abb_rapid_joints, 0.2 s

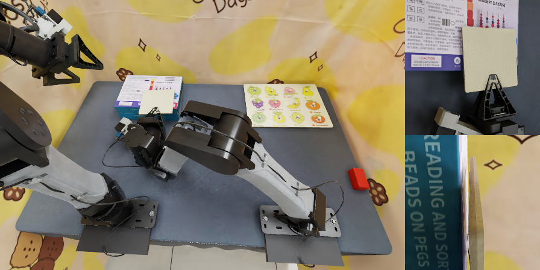R joints 71 141 72 67 69 -90, 312 184 79, 100 3 -1, 1 3 100, 6. L joints 34 88 92 -87 36 25, 283 315 257, 41 -42 -81, 1 -88 47, 91. Camera -88 3 558, 54 4 -84, 5 -100 -1
T_ROB_R: MoveAbsJ [71.0,140.8,72.0,67.4,69.2,-90.1], vmax, fine, tool0;
T_ROB_R: g_MoveTo 6.2;
T_ROB_L: MoveAbsJ [34.4,87.7,92.0,-87.0,35.5,25.5], vmax, fine, tool0;
T_ROB_L: g_MoveTo 91.2;

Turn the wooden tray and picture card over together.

T_ROB_R: MoveAbsJ [71.0,141.2,72.8,68.2,69.2,-89.8], vmax, fine, tool0;
T_ROB_R: g_MoveTo 0.0;
T_ROB_L: g_MoveTo 92.2;
